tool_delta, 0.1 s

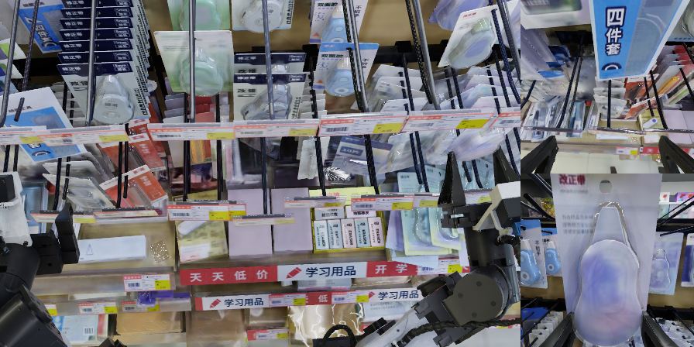R 286 756 317, -13 -29 95, 99 -4 13, 59. L -311 802 253, -7 56 83, 100 1 8, 93. Camera 1213, 0 93 36, 100 0 0

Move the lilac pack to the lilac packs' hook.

R490517500497500504482 L500500500500500500501
